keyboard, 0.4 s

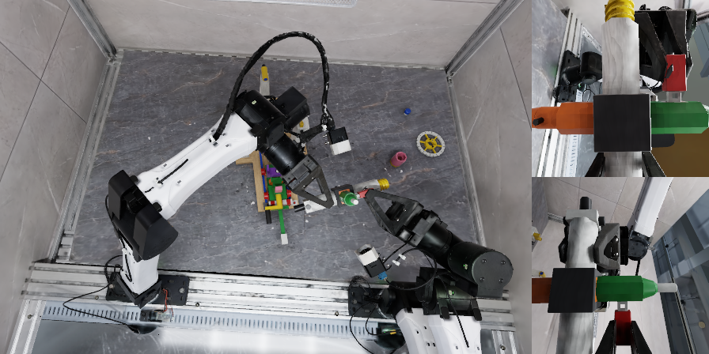R 192 501 147, -82 -20 54, -3 -92 -38, 13. L 119 544 152, 68 25 -68, -4 -93 -38, 26. Camera 829, 1 94 34, 100 -1 0

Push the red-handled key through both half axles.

R> x13 L> x14
